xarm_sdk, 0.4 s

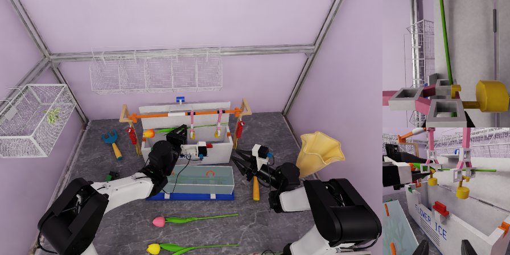R 344 -177 187, 62 78 9, 78 -62 0, 35. L 438 16 240, 92 -39 -1, 0 2 -100, 26. Camera -62 11 809, 67 -3 -74, -5 -100 -1
right.set_servo_cartesian([344.2, -176.8, 186.7, 2.2, -84.7, -130.7])
right.set_gripper_position(325)
left.set_servo_cartesian([437.8, 16.4, 240.4, -90.4, 1.3, -113.1])
left.set_gripper_position(235)

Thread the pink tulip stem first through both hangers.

right.set_servo_cartesian([344.2, -176.7, 186.9, 1.9, -84.7, -130.5])
right.set_gripper_position(334)
left.set_servo_cartesian([416.9, 25.3, 240.6, -90.6, 1.0, -113.1])
left.set_gripper_position(238)
